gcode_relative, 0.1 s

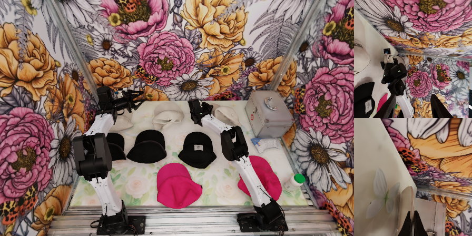R 633 -168 74, 71 -65 -29, 22 -20 96, 5. L 525 234 271, 55 -83 -11, 12 -5 99, 48. Camera -133 58 866, 65 0 -76, -2 -100 -1

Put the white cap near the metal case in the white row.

T1 G91 G1 X0.5 Y-0.3 Z1.1 A0.1 B-0.3 C-0.2 S1.8
T2 G91 G1 X0.0 Y0.0 Z0.0 A0.0 B0.0 C0.0 S48.1
